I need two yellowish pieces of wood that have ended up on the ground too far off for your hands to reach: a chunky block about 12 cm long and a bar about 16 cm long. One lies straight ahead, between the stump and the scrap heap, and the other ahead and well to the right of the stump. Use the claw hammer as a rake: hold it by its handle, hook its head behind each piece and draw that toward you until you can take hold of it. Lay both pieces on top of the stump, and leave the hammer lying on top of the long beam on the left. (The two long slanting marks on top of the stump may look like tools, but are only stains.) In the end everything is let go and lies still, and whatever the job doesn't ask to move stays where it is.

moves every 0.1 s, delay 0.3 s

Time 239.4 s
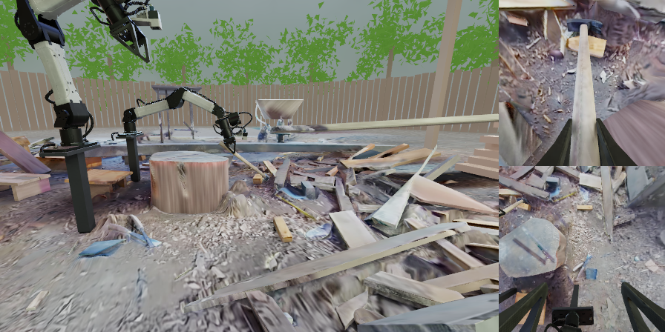C513 R415459450547588503511498401094 L475559589529596502508499400029

L429480501500508524490
L430485503500512521490
L437488504499513517490
L444492504499513515490
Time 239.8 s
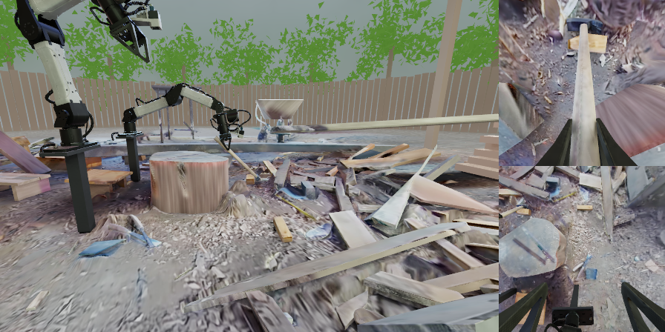C513 R415459450547588503511498401094 L465554588515599502508500400029

L457494502499510512490
L463496504499509510490
L464497504498508509490
L463497504498508509490
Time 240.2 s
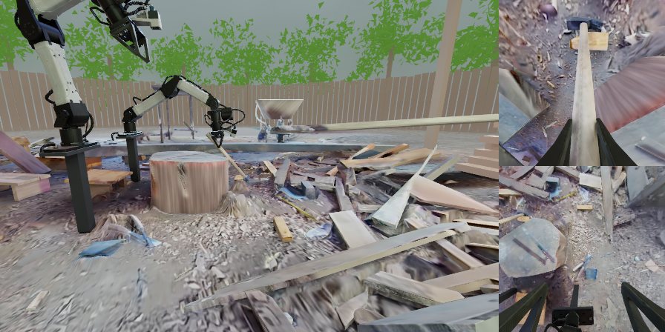C513 R415459450547588503511498401094 L454551588508600501497502400029

L462496503498508510490
L463496503498507510490
L464496502498507510490
L463496502498506510490
